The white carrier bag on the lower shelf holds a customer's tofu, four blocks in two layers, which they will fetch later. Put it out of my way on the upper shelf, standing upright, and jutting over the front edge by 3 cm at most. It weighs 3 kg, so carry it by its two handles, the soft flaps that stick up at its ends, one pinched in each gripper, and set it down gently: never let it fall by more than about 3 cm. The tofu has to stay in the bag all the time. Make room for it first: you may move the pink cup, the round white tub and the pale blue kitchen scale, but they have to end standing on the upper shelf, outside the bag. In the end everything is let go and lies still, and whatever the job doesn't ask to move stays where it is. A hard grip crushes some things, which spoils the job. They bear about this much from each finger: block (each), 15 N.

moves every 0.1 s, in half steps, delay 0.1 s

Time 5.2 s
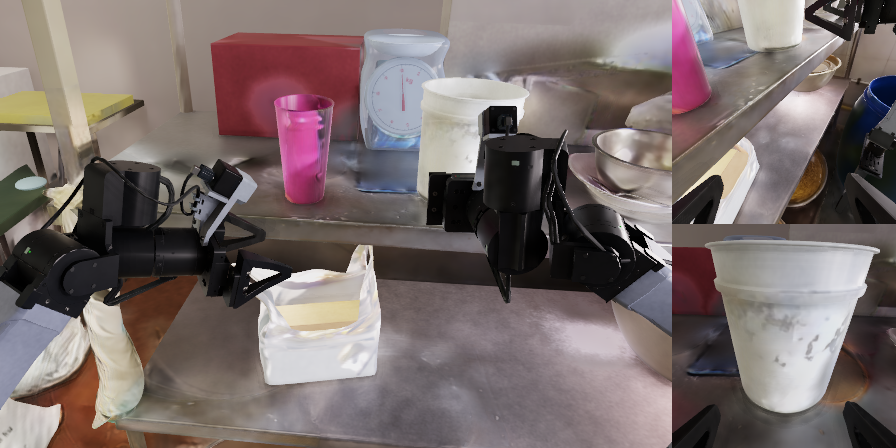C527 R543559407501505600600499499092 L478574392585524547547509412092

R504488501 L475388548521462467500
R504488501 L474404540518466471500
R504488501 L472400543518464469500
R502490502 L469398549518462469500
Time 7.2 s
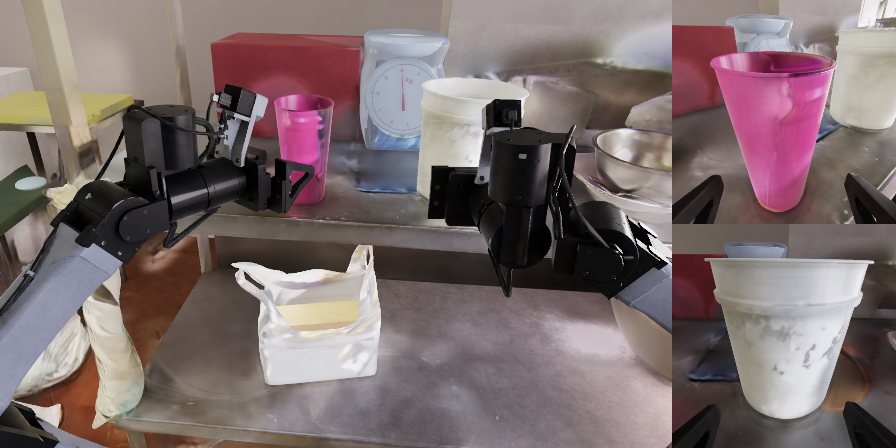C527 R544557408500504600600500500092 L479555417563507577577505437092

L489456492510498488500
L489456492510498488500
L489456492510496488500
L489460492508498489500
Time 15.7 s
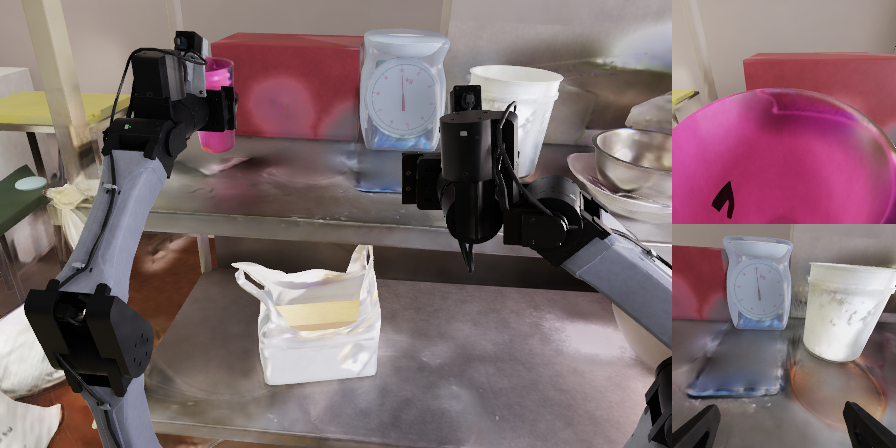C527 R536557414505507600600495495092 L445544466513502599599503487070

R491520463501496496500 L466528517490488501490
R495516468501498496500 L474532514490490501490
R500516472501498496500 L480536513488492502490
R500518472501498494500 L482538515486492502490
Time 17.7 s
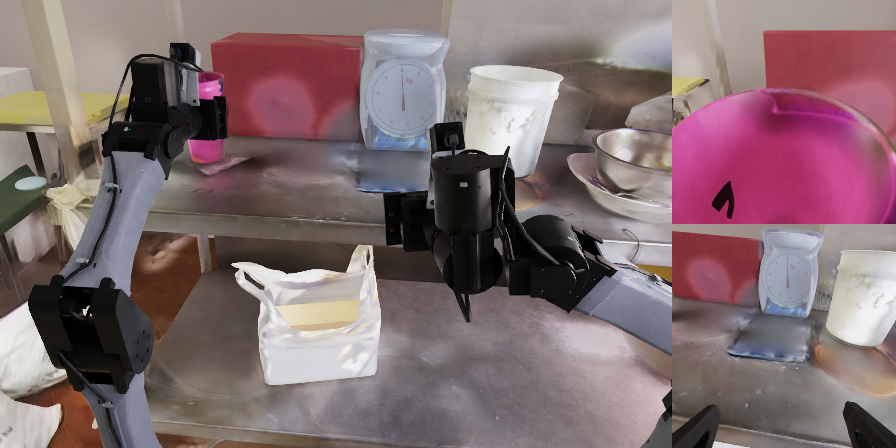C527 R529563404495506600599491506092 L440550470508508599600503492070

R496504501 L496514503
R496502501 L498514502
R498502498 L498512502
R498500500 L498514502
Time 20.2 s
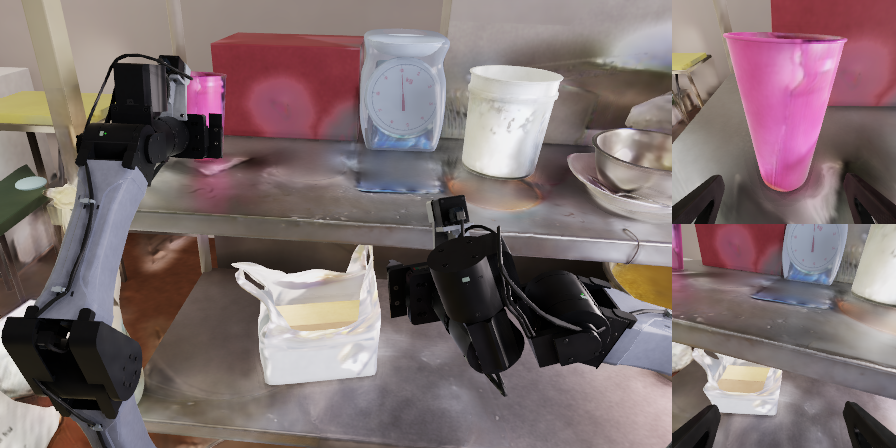C527 R528582393482512598598491519092 L438555454506523597600504493091

R501534496496492511500 L536420414531514493500
R500532498496492513500 L544420415533518489500
R500534500496492515500 L549430418530522487500
R502546502494490513500 L563438408530528485500
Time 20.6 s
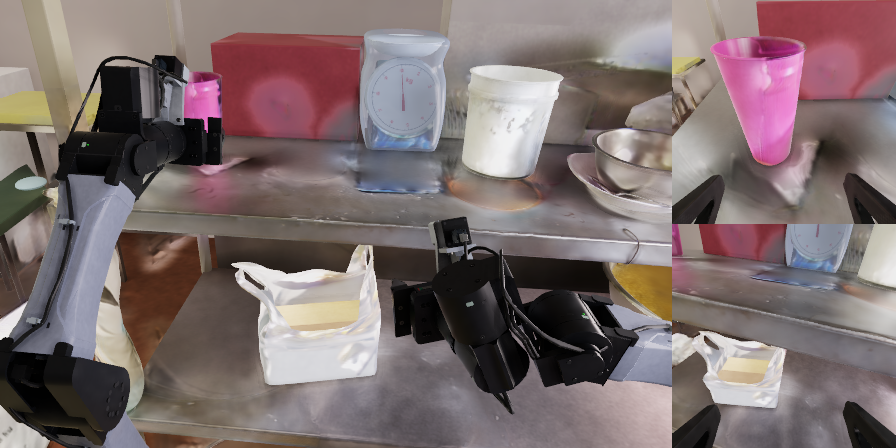C527 R529589392479513597597491522092 L442554443511521597599503488091

R498530502496492513500 L549432422530524485500
R499530506496492513500 L549430420532526481500
R501538508496492513500 L555434417531530479500
R503548510495490509500 L568442413529538478500
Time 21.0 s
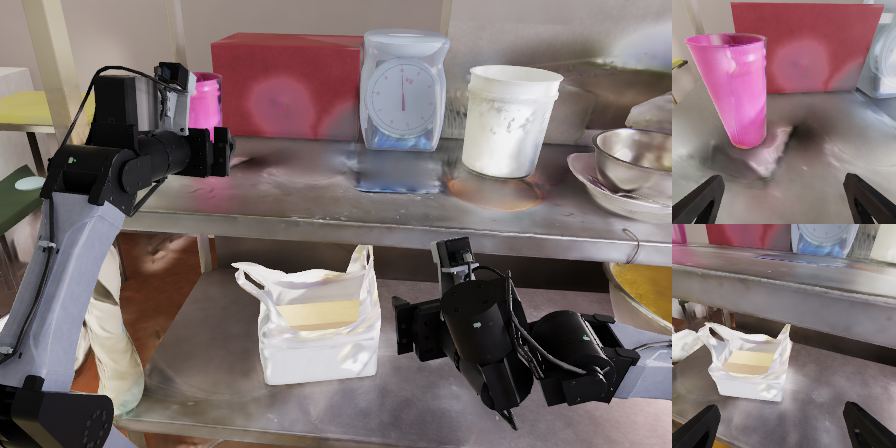C527 R529596392475515596596494526092 L448554434520520596598502479091

R504550516495488509500 L571438405533542475500
R503550522496488511500 L571436403532544473500
R501542522496488511500 L564432412532540473500
R496538527498486510500 L562428414534542471500
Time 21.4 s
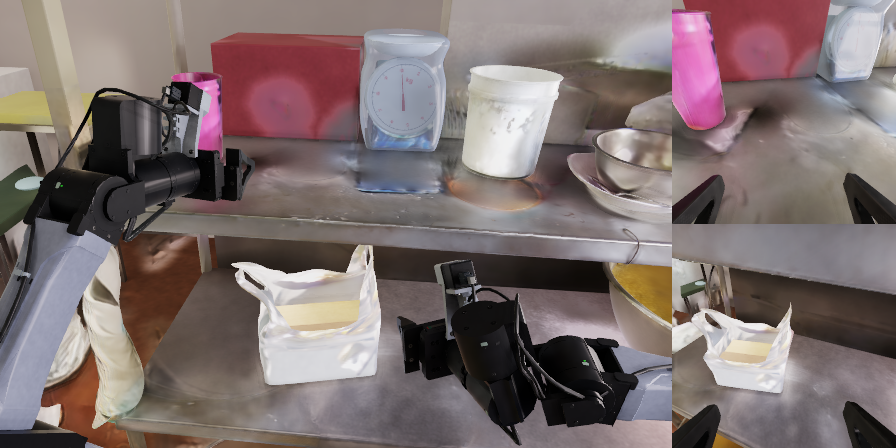C527 R532607395472518594596494529092 L457558424537520591593497463091

R494534531498486512500 L562432412534544467500
R494526529499486510500 L551432422532540469500
R492522529499486510500 L550430416531542465500
R493518533500484512500 L551428410531544463500
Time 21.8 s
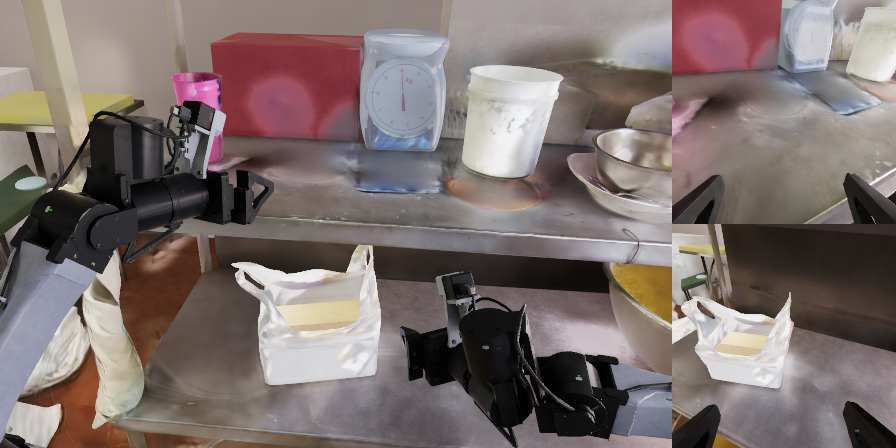C527 R534614400470520593595495531092 L465562415552518583585493448091

R494514529502486512500 L546432416531540465500
R493514531502486512500 L542436417527542464500
R489512532504484512500 L538442416524542460500
R490506530504486512500 L533438420525538462500
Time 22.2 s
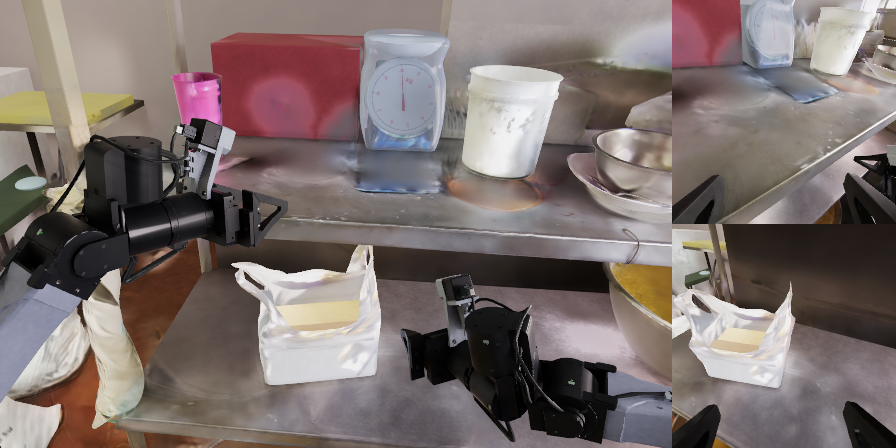C527 R535620406468522592594496534092 L472566407566515573575490435091

R487504534506486511500 L532446416522540460500
R483500539506486511500 L528452419520540457500
R486502542506488511500 L525460424516538459500
R483500549506486511500 L516468431514532458500
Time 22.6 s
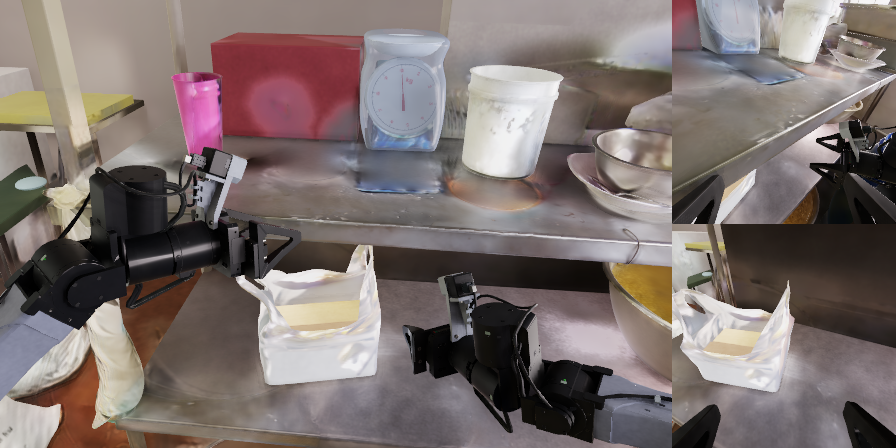C527 R537623412466522592594498535092 L478573399578514561563485424091

R480496556507486509500 L511472440514526458500
R480490558508486511500 L506482447512522458500
R477482560510486511500 L495482466510512458500
R475474560512486512500 L486482486510500456500
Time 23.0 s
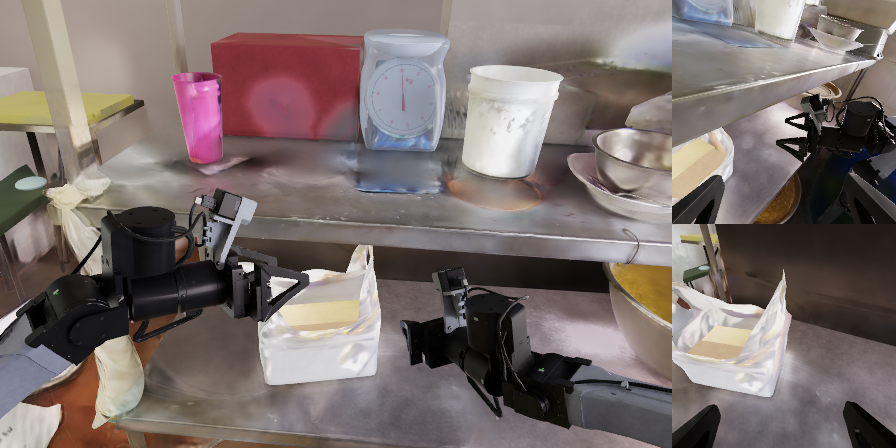C527 R537628421465525590593498536092 L481585393584515552554480418091

R473464565514488512500 L479484497508494456500
R469450567516490514500 L475484508510486458500
R466440570518490515500 L470480519510482458500
R466440570520492515500 L466480527510476460500
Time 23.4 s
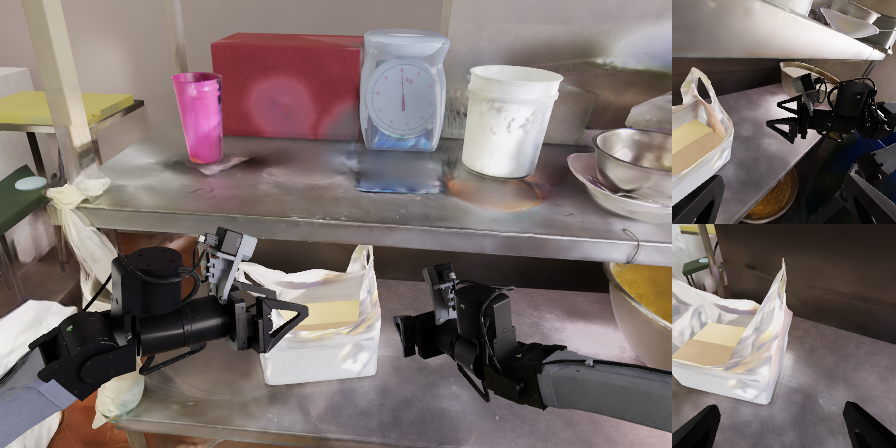C527 R535632431464528589592498538092 L480599395582517554557474422091

R475446550518492515500 L472454518515482461500
R475448550518494513500 L473452520517482461500
R472448557518494513500 L470456529517478461500
R468450569518496512500 L463474538515472463500
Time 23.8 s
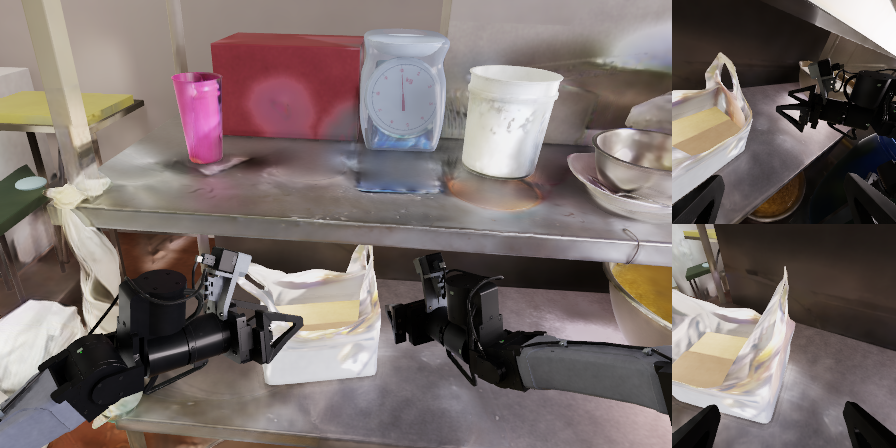C527 R532632439462526589592499540092 L477608400575519563566470431091

R473454563516496512500 L464476542515470463500
R477454550516496510500 L462470544517468463500
R482452539516496512500 L464460544519470465500
R486452528516496510500 L461454548521468465500
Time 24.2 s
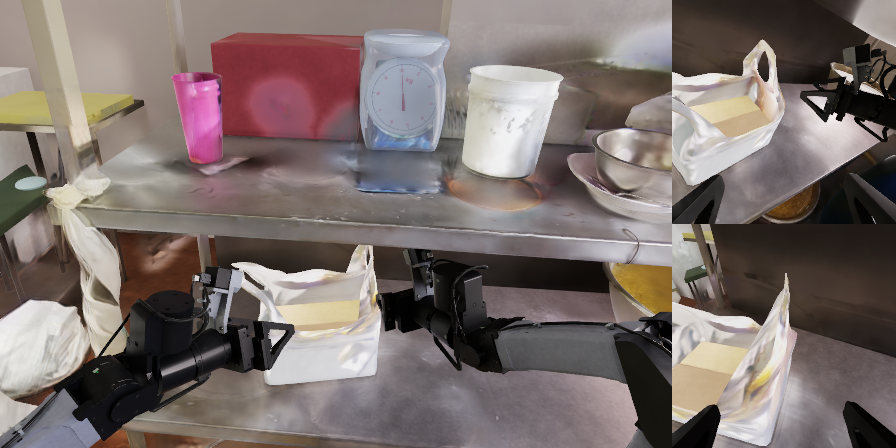C527 R529632446462526589592500540092 L472619407565523573575467443091

R491456520516496510500 L457452553521466465500
R492456515514496510500 L464448546521470467500
R494456515514496510500 L463448550522470469500
R494458515513498508500 L462452556520468473500
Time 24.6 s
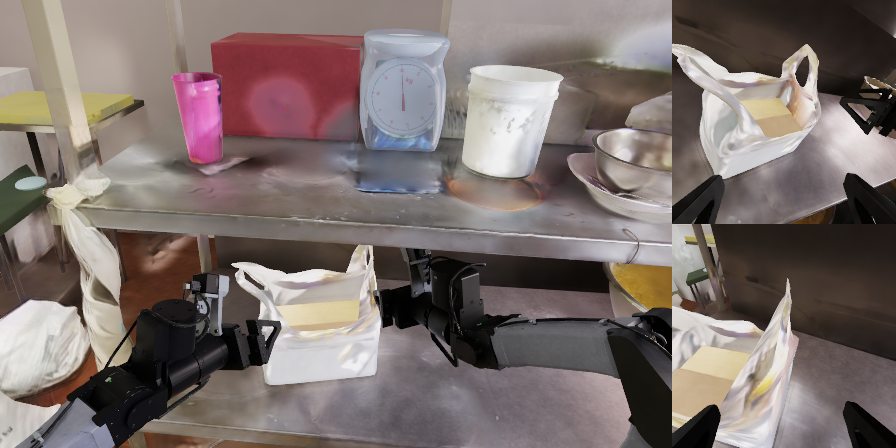C527 R528632448461524589592500540092 L465626415550524583584464460091

R494458515513498508500 L465450554522470472500
R494464511511498508500 L463450552523470474500
R497476507509498507500 L465446548524472474500
R498490502 L463442548526472474500
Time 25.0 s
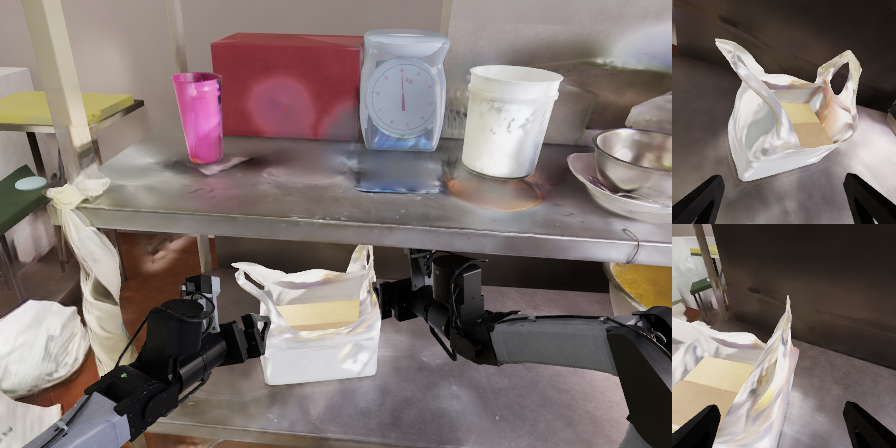C527 R527627449460519590591501541092 L458632423534529590590463478091

L475436536529480476500
L480434531529484478500
R500506500 L484430527531486477500
R500506500 L484432527531486479500
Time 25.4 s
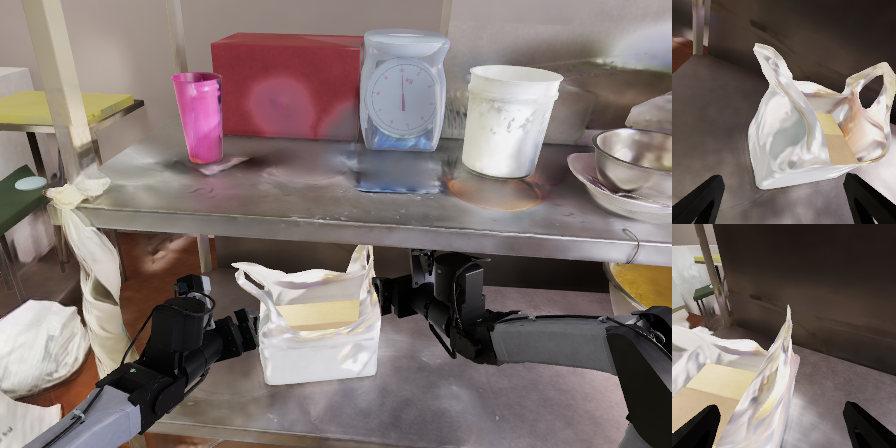C527 R527626450459516590591501541092 L452634428523531592592461490091

R500506500 L487434524529490480500
R500504498 L491432522532490481500
R502504498 L493430519532492481500
R502504500 L495430519532494481500
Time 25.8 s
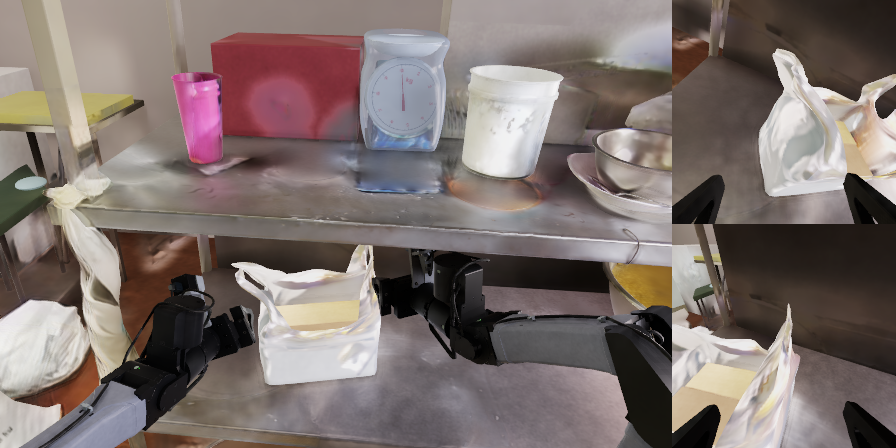C527 R527626450459517590591501541092 L449636431517532593592461497091

R502504498 L493432519532492481500
R500504498 L496432517532494481500
R502504498 L502430514532496481500
R502504498 L504426512532498483500
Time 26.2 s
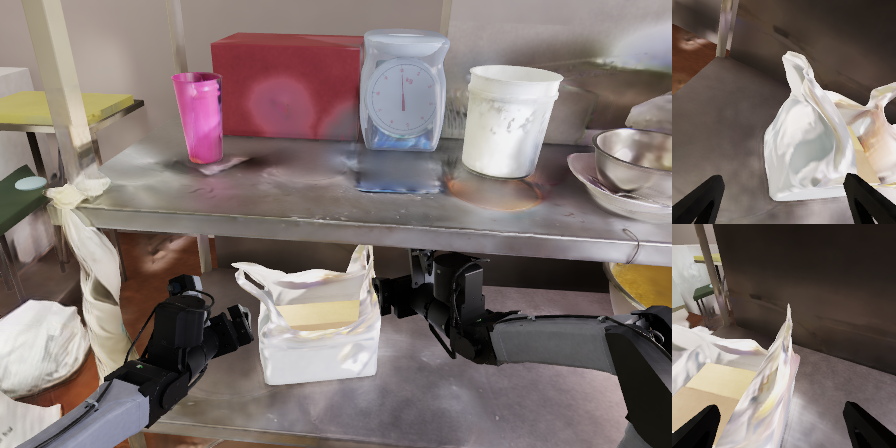C527 R527626450459517590591501541092 L447637432514532594592461500091

R500504498 L503424510532498483500
R502504500 L505424509532500483500
R502504500 L505424509532500483500
R500504500 L505426509532500483500
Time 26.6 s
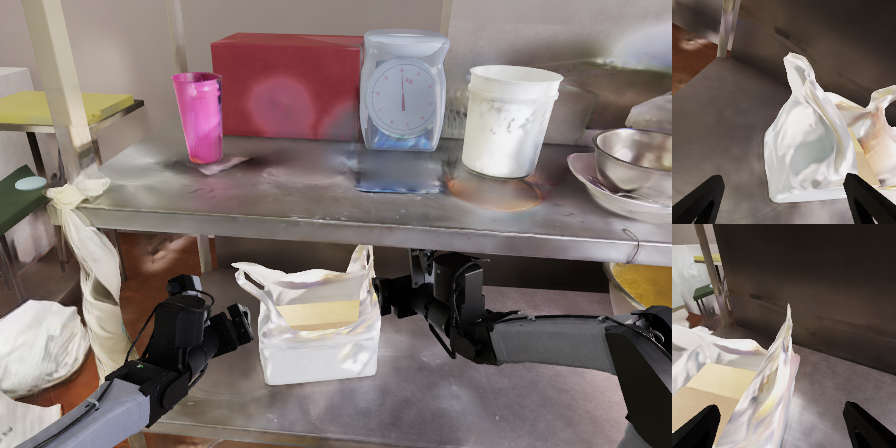C527 R527626450459517590591501541092 L447637432513532594591460501091

L505432507528500486500
R502504500 L505444505525500490500
R500504498 L505456503519500493500
R500504500 L503466504516500496500
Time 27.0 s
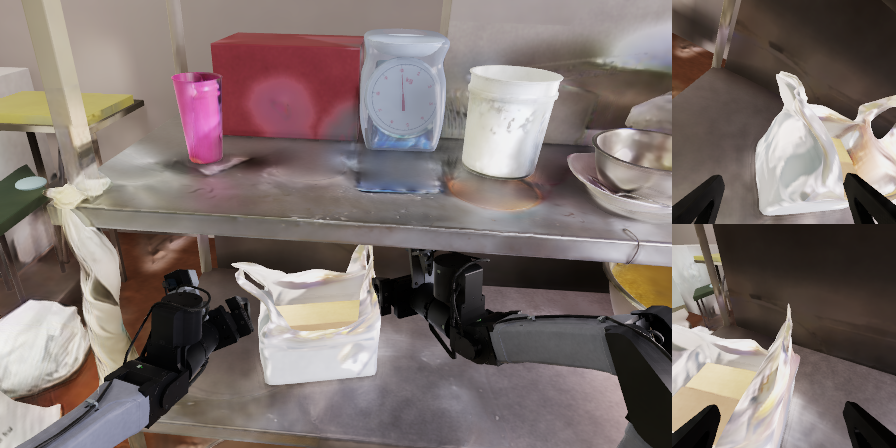C527 R527626450459517590591501541092 L447632433514524596590456498091

L503480504510500497500
L502492502
hold
hold
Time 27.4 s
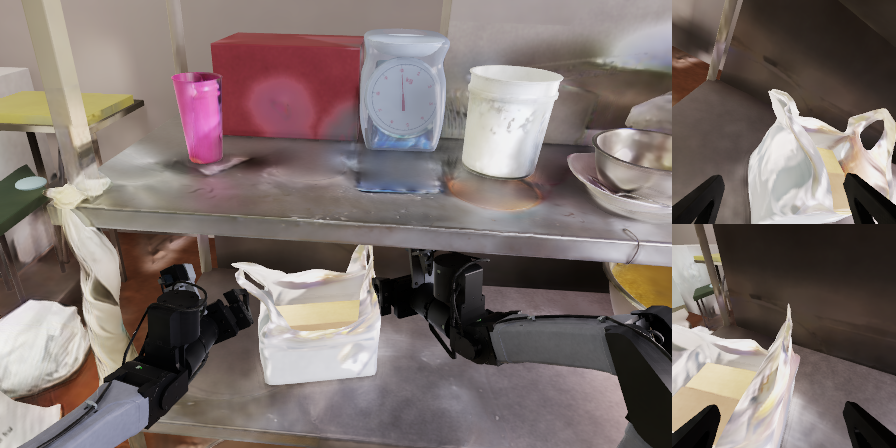C527 R527626450459517590591501541092 L447628433514518597589454496091

L502504500
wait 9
R493506519 L505506519
R483508539 L512508541
R473506565 L518508566
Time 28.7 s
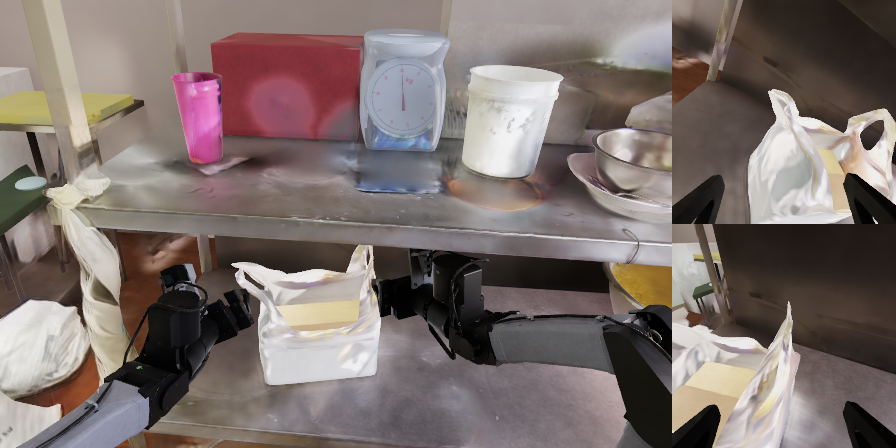C527 R526628451459519589591501541092 L447629434514518597589454496091

R467484580 L520504584
R472466571509500505500 L519478576510502497500
R470464571511498506500 L516452581519504493500
R468468573511498506500 L515440587523504493500
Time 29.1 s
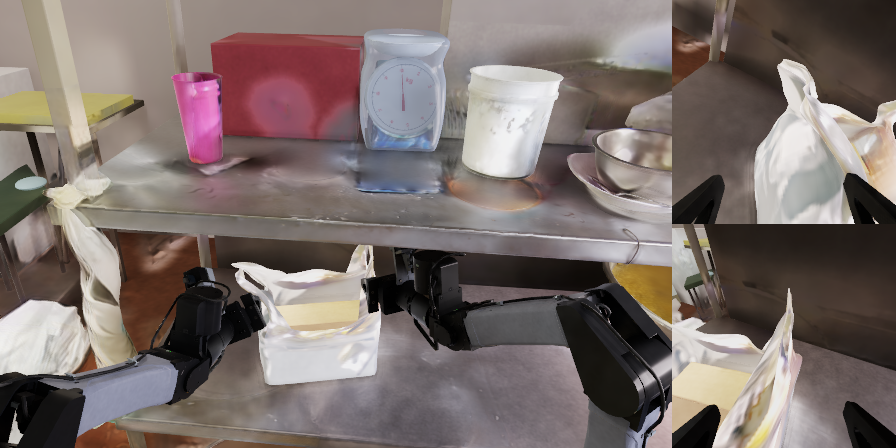C527 R522633462461522589592501540092 L451639445512529595590457501091

R470474569509498505500 L516446581521504493500
R475478560509498505482 L517456572517506493482
R476474554509498505482 L516458564517506493482
R483470539509498505460 L512458551516504496460
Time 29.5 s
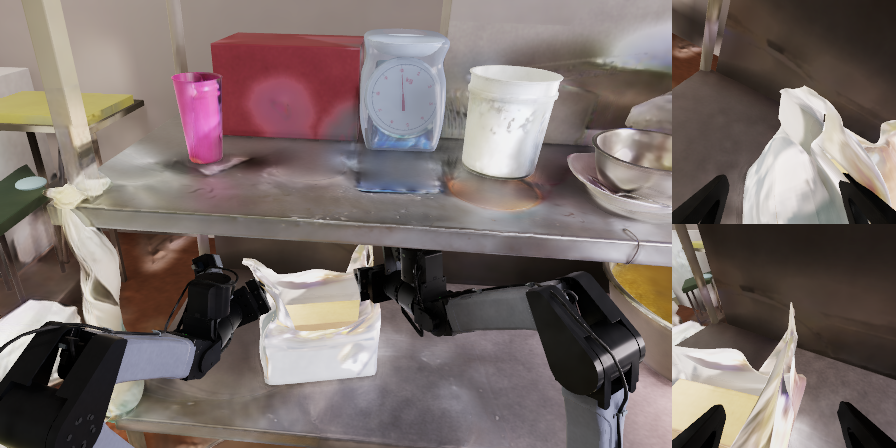C527 R518634471461522589592501540080 L452638455512525596590456500079

R489472524508498503460 L509462533514504496460
R496472511507498503460 L505462519512504496460
R495472509507498503460 L504466516512504496460
R495472509507498503472 L504470516510504497471
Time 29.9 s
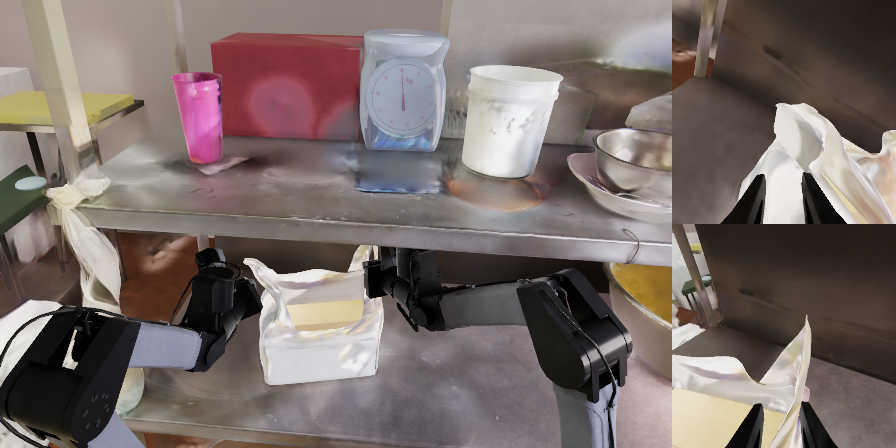C527 R517634474461521590592501540018 L453637459512523597589455499018

R495472509507498503494 L504470516510504497493
R491472507507496503500 L502478512506504499500
R493476505507496503500 L501488508
R492478503507496503500 L502496502
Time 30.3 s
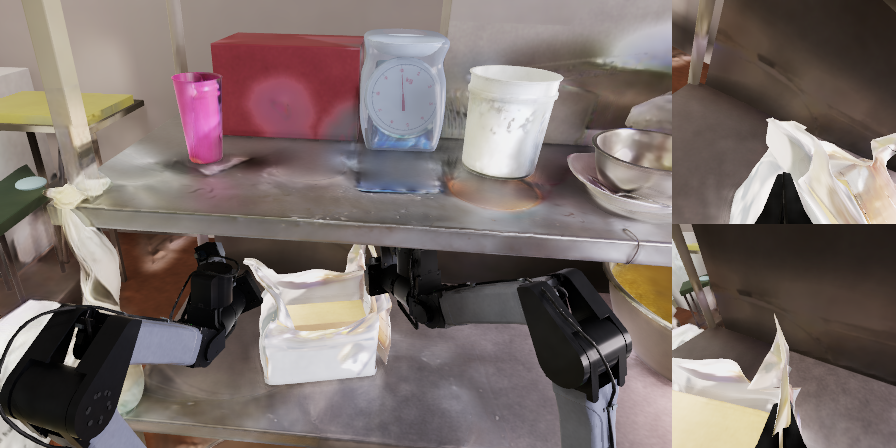C527 R517633475461521590592501539002 L453633460514519597589454497000

R492480501507496503500 L502502502
R490482499507496503500
R492478497517492508500 L508498501511506504500
R491474495526488512500 L514490500522510509500
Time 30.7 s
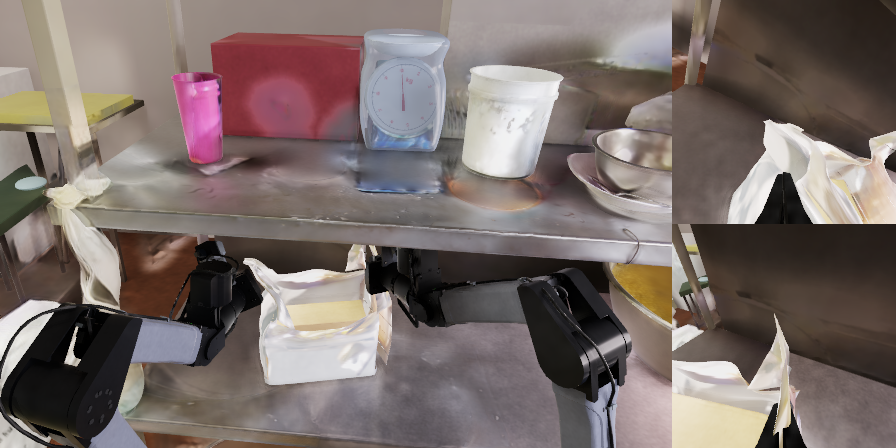C527 R517633476461520590592501539002 L454633461515519597589454495000

R493472493535486515500 L520486497528514512500
R499470490539488518500 L521492491531516516500
R501462490543488520500 L521496489533518517500
R507456491546490522500 L523494489535518517500
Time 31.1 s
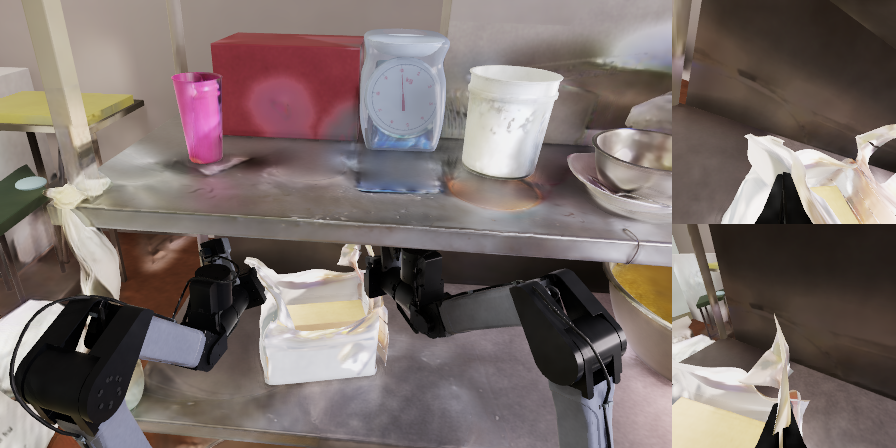C527 R515633475454509588588501547002 L457630462521506598590459483000

R513436492539496520500 L522476487528514514500
R519414491535500517500 L524456484522512509500
R525398490531504516500 L524444484517508508500
R529382492531508518500 L524436486515508506500
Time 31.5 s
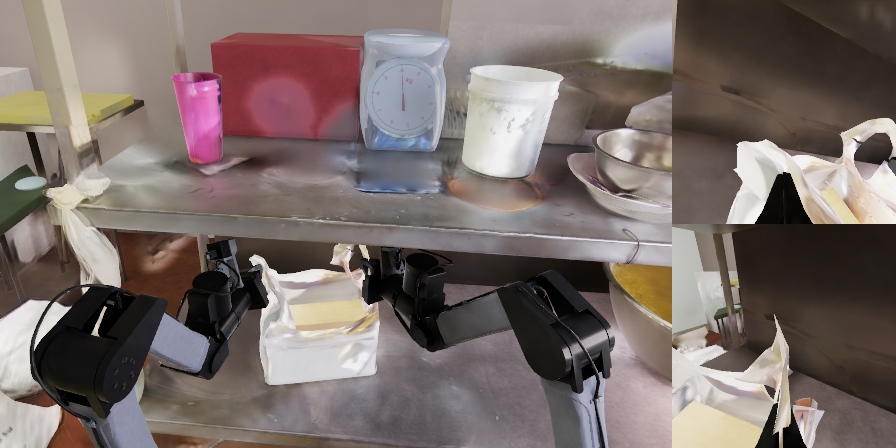C527 R512633474446500584584501554002 L459628462527496596591467473000

R533366491533508519500 L527426488515506504500
R533348491535508521500 L530432487511506504500
R535348491535510521500 L525464488503506506500
R535350491535512521500 L515490492497502505500
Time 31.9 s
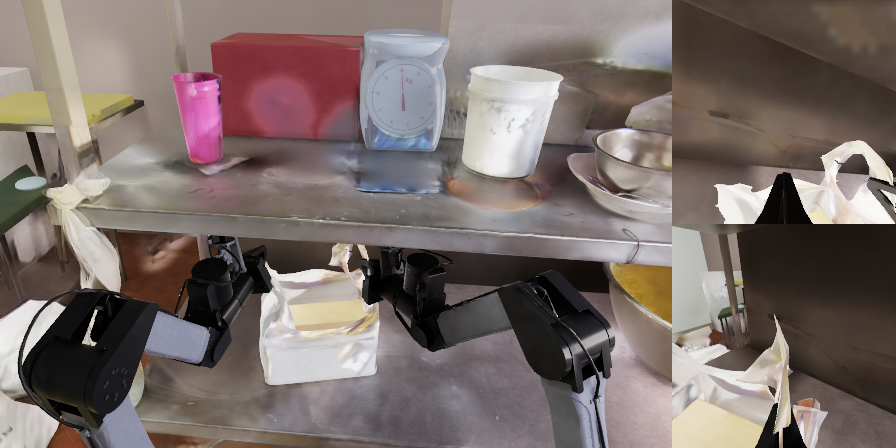C527 R512633474445500583583501555002 L462616461530487595590471468000

R535350491535512521500 L509508493493502505500
R535350491535512521500 L507508493492502503500
R535350491535512521500 L507504491
R535350491535512521500 L507500491
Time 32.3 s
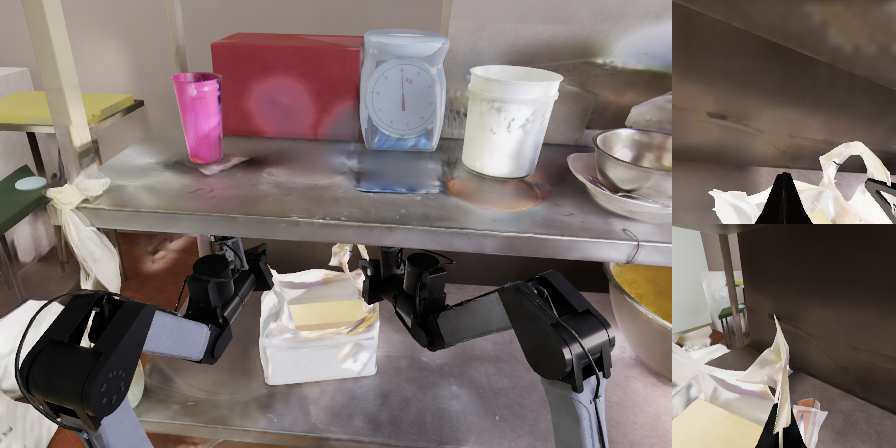C527 R512633474444500583583501556002 L463616462530488595591472468000

R533352491535510519500 L507498491
R529356490535510519500 L505500495
R518368487533506517500
R498374476533498517500
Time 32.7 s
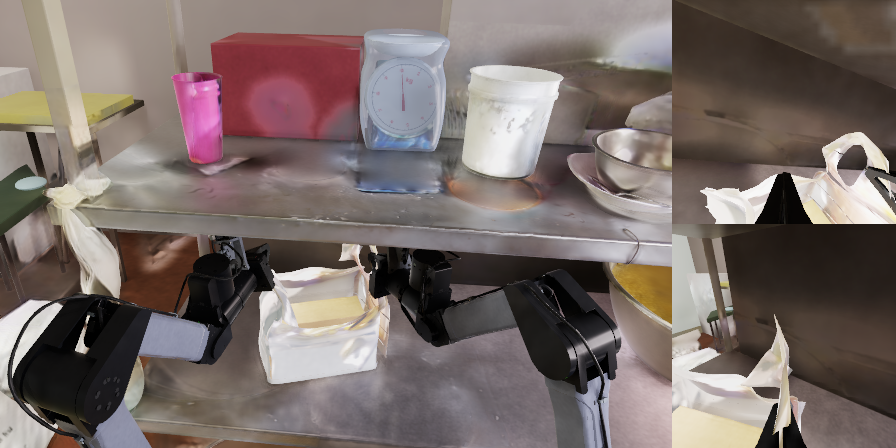C527 R517631477450500587587501550002 L464616461531490594590472467000

R494376475533496517500
R495378477535496519500
R493382477535496519500
R493394481535496517500
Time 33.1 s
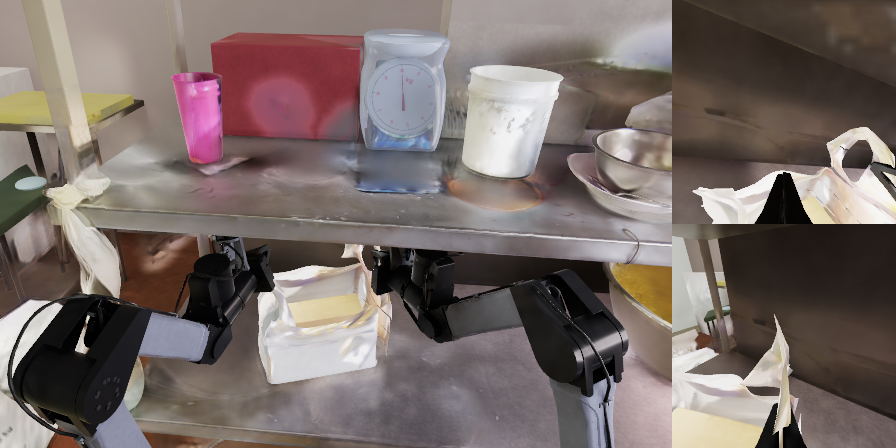C527 R518628476451500587587501549002 L464616461531490595590472467000

R498414486531496516500
R501434492526498514500
R503450495524498513500
R501454496522498511500
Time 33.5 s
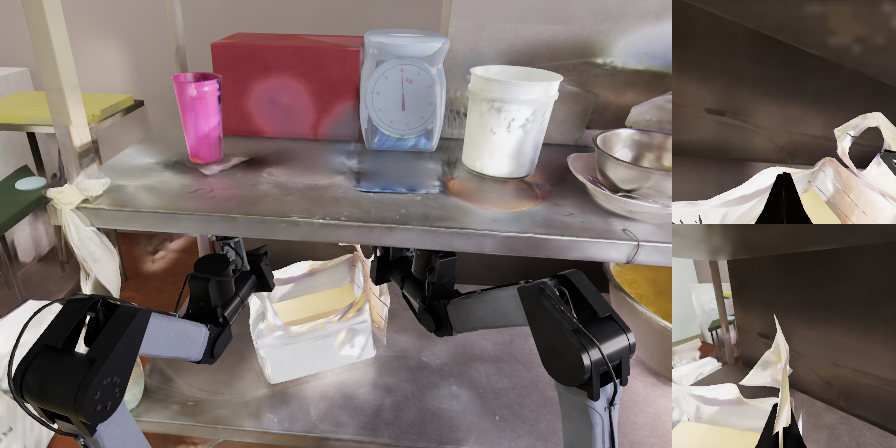C527 R517621475450495587587500550002 L464616461531490595590472467000

R501454496522498513500
R503454495522500513500
R503454495522500513500
R503454495522500513500
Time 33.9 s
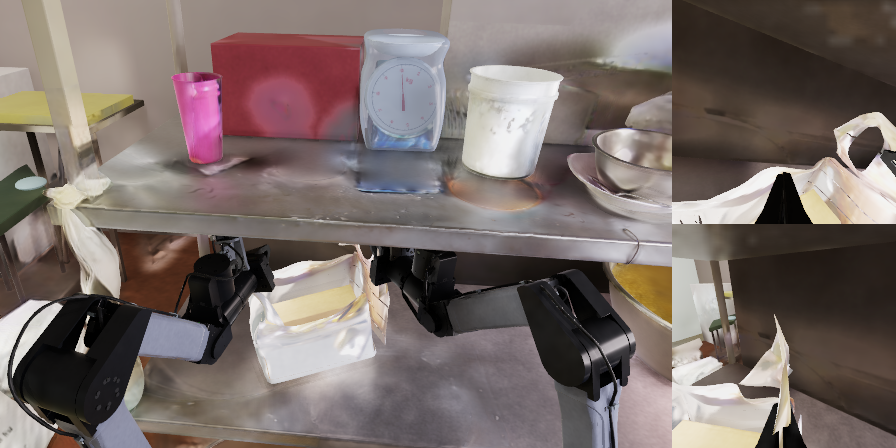C527 R516621474450495586586500550002 L464616461531490595590472467000

R503458495522500511500 L495500481498496500500
R503462495522500511500 L490502461496494501500
R505470495520500511500 L482512436492490503540
R505480495520500511500 L471536423482484505540
R505480495520502511500 L472556449479486507527
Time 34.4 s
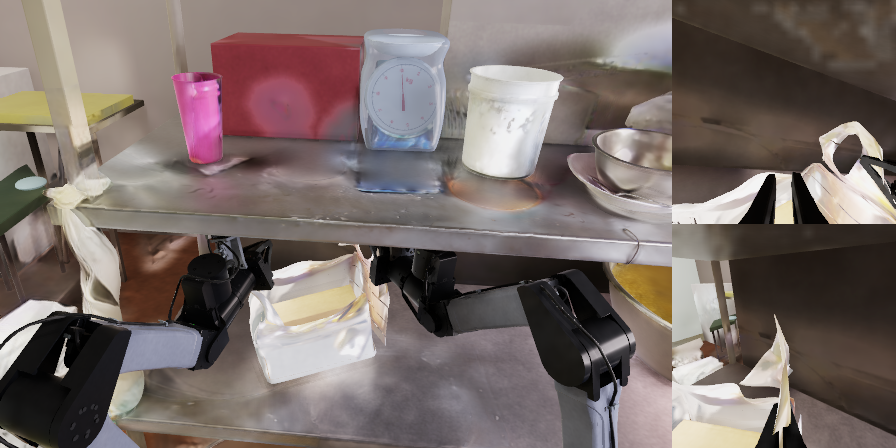C527 R516621474449495586586500551002 L464610455532485594590472465013

R506492497518502510500 L475572457473480508540
R506504497516502510500 L478586459467476509540
R505516495515502508500 L488596457463474509534
R505528495513502508500 L485590466465468509514
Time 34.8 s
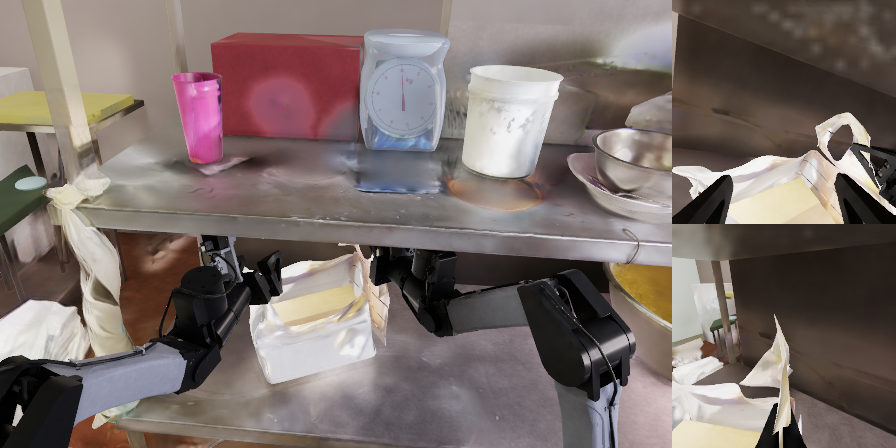C527 R516621474449495586586500551002 L463611443527490596591471471081

R506540497511502506500 L485594478465464509507
R506548497511502506500 L484602484463462509500
R506546497511502506500 L480598489467460507500
R506540497511502506500 L477590493470462504500
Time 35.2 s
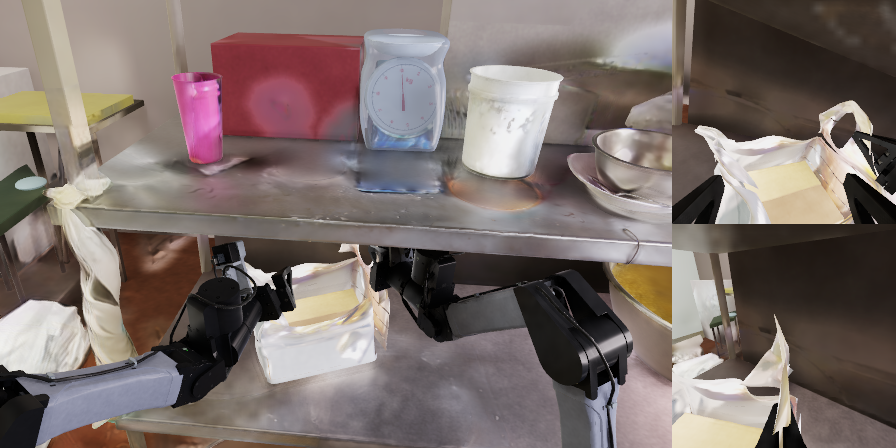C527 R516626474449497586586501551002 L466617437518500598594470483090

R506530497513502508500 L478582499472466504500
R506520497515502508500 L478572501476470504500
R507516495516502510500 L480562501480474503500
R507518495515502508500 L484550502484478502500
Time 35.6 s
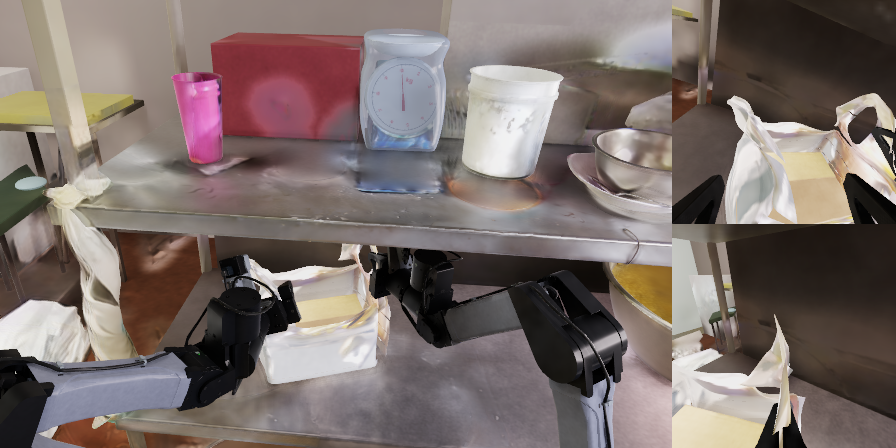C527 R516629474449499586586501551002 L466624436506510599595470497090

R507520495513502508500 L488546502486480502500
R506520497513502508500 L490542503486480502500
R506520497513502508500 L492536503488482502500
R506518497513502508500 L490528503490486501500
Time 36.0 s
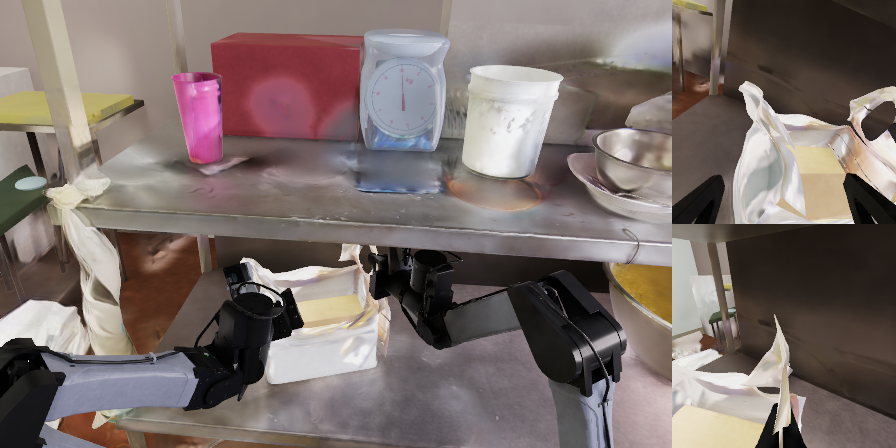C527 R516630474449498586586501551002 L466628436500514599595470504090

R505516495513502508500 L488524502492488501500
R507514495513502508500 L488522502492490503500
R507514495513502508500 L490520501492492503500
R506508497513502508500 L492520501492494503500
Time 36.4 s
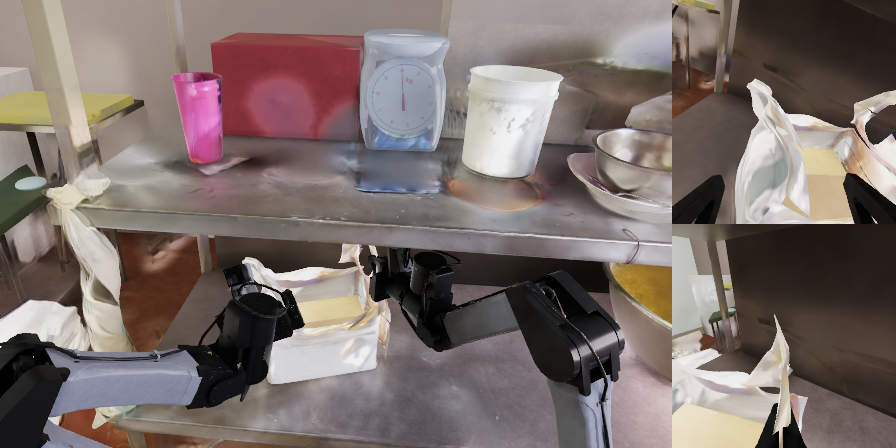C527 R516631474449498586586501551002 L466629436497515599595469507090

R506506497511502506500 L492520501493494505500
R506506499509502505500 L494518501495494505500
R504506499507502503500 L496514503496496503500
R504506499 L498506500
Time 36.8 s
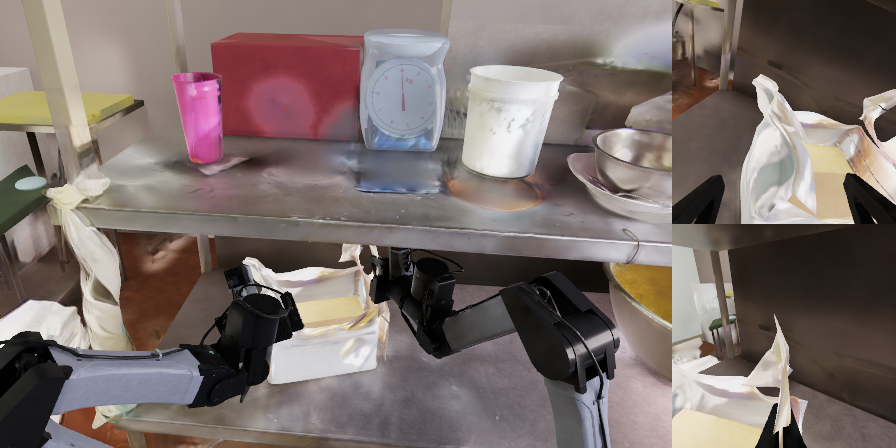C527 R517631474450492586586500551002 L465631436495518598595471510090

R504504499
R502504500
R502504502
R502504502
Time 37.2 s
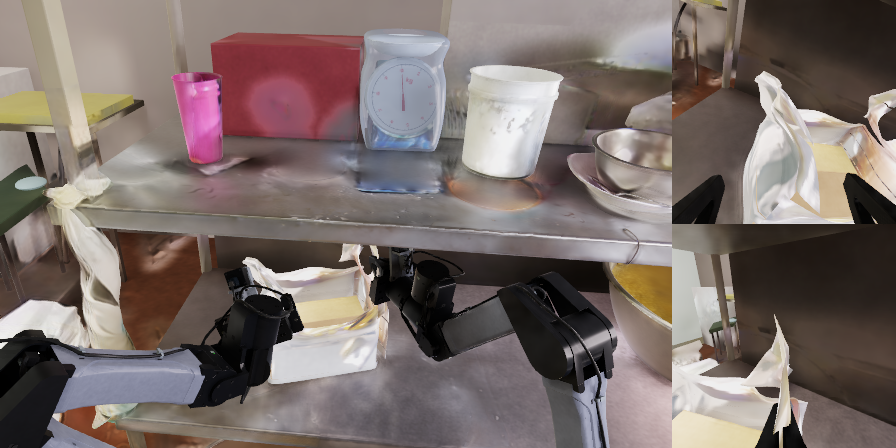C527 R517631473450491586586500551002 L465632436494518598595471511090

R502504502
R502504502
R502504502
R502504502 L501502518
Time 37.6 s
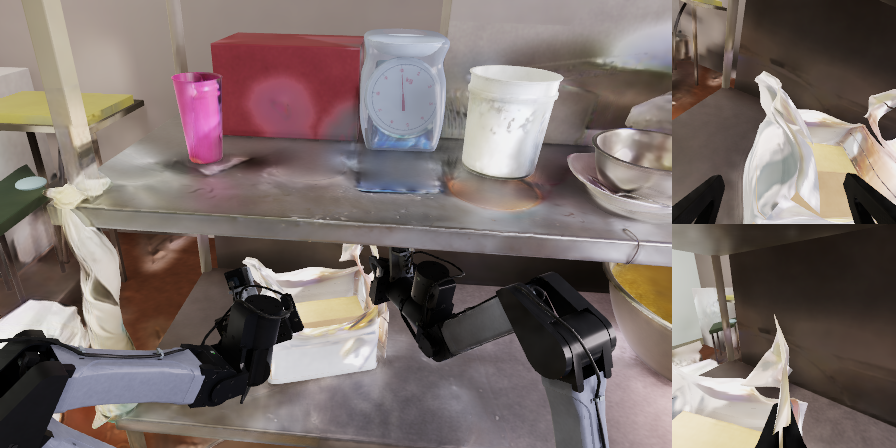C527 R517631474450490586586500551002 L465632436494518598595471511090

L499508536
R502504500 L501514563
L504512582
L509500563506508497500
L514492567507510495500
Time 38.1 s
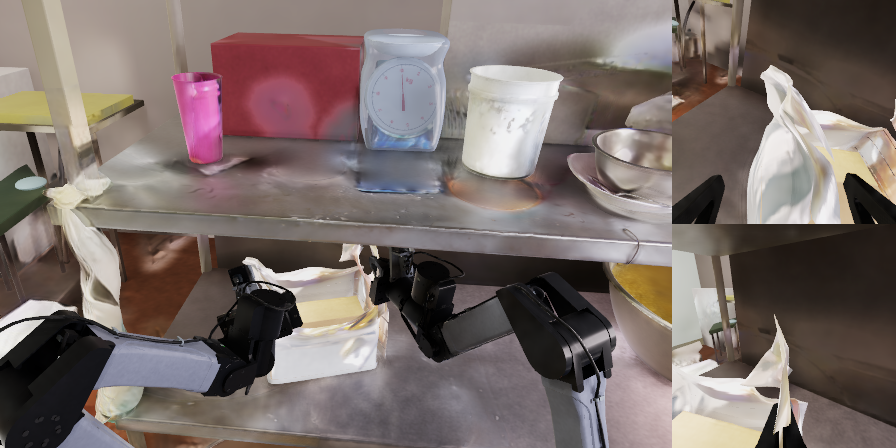C527 R517631473450490586586500551002 L463636445489521597595474516090

L513490573509512495500
L510490565508508497500
L510494553506510497483
L513490545508510497483
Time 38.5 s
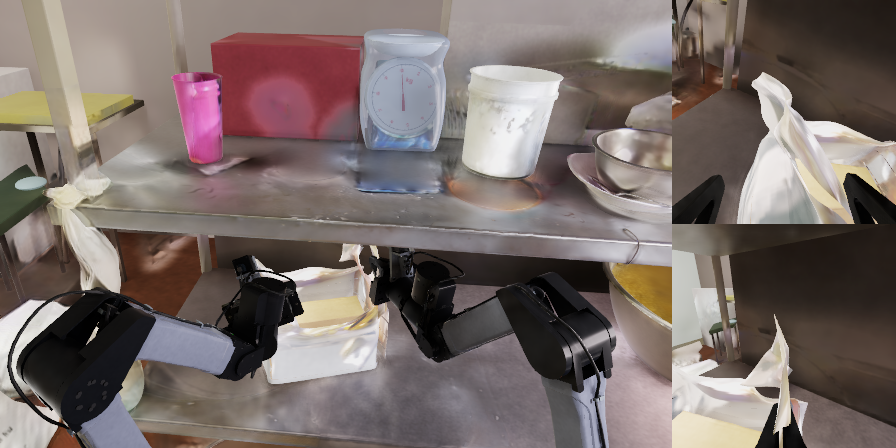C527 R517631473450490586586500551002 L463638454490521597595473516087

L509488537508510497460
L508494525506508499460
L506492511506508499460
L505492509506506499460
